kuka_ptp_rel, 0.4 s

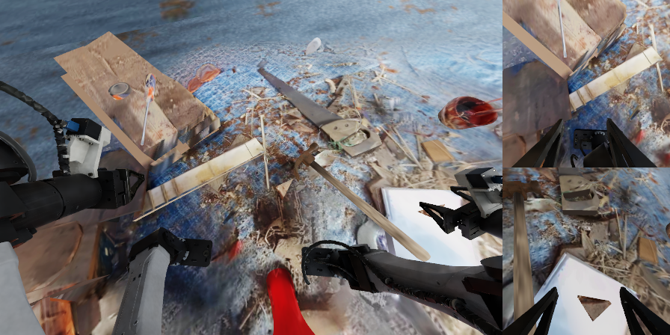R joints -76 91 63 -65 -41 -109, 172 -455 115, 63 20 -75, 47 -87 17, 84. L joints 38 45 61 -81 16 31, 151 286 215, 50 3 -86, 5 -100 -1, 59. Camera 56 1 554, 37 5 -93, 6 -100 -3

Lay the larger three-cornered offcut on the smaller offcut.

R: PTP_REL {A1 6.06, A2 -6.73, A3 -4.49, A4 -1.90, A5 3.44, A6 -4.07}
R: GRIP(60.3)
L: GRIP(59.9)
